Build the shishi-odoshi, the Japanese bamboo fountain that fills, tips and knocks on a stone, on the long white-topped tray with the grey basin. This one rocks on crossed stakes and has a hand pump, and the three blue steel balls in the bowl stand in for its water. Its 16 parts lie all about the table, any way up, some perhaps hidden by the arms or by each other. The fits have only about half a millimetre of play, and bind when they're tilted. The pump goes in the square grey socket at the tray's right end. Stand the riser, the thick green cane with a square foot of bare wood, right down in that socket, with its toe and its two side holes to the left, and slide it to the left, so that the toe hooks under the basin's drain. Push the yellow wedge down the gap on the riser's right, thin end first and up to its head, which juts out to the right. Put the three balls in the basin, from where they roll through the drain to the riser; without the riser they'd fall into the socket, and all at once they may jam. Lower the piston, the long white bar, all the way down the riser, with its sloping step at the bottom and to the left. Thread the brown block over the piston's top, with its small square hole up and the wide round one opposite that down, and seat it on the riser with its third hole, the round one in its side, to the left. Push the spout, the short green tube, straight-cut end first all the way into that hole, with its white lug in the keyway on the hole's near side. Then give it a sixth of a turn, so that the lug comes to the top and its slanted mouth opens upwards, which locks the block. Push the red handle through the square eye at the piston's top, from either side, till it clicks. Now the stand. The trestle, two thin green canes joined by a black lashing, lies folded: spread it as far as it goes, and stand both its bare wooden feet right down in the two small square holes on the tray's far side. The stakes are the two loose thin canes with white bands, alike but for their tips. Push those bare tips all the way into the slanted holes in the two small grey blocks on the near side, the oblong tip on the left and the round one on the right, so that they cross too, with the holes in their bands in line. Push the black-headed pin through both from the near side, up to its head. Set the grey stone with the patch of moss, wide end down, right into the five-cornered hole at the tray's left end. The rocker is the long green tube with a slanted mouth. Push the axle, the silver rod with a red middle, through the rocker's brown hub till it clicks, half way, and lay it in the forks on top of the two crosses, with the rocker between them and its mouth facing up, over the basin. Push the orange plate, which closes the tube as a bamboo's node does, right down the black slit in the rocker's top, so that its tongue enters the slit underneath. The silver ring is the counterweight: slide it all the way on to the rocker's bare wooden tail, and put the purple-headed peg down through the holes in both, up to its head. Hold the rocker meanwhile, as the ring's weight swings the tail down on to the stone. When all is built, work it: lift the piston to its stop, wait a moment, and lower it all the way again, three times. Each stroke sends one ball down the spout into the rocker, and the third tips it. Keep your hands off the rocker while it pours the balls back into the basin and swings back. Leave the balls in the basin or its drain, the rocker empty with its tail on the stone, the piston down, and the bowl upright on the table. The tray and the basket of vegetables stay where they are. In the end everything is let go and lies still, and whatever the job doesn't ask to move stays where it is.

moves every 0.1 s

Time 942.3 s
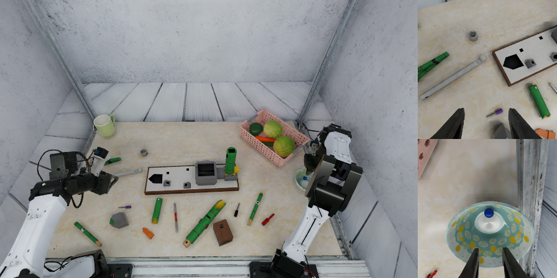C550 R607702368497600502599503484026 L409675353525576560593498464053

R500505503508500499500
R501505506512500498500
R505495514518500495500
R508490520520500493500
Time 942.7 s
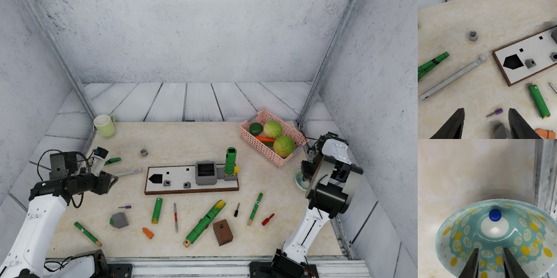C550 R605710365495600503599506484026 L409675353525576560593498464053

R509491522519500493500
R509499522515499495500
R508504520511499496500
R507502517509500496500
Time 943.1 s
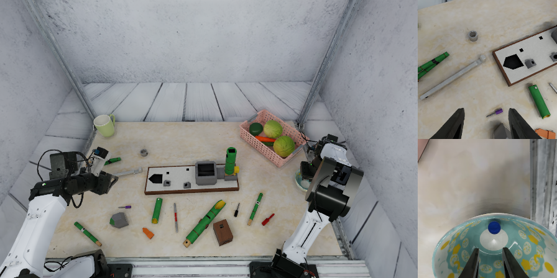C550 R606712368498599514599504485026 L409675353525576560593498464053

R506504515507500497500
R504506512506500498500
R504507511505500498500
R503508510504500499500
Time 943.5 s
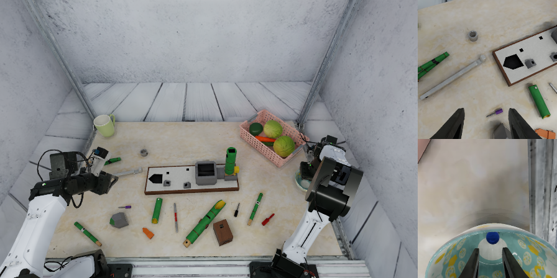C550 R607714370499599517599503485026 L409675353525576560593498464053

R503507510503500499500
R503507510503500499500
R502507509503500499500
R502506509503500498500
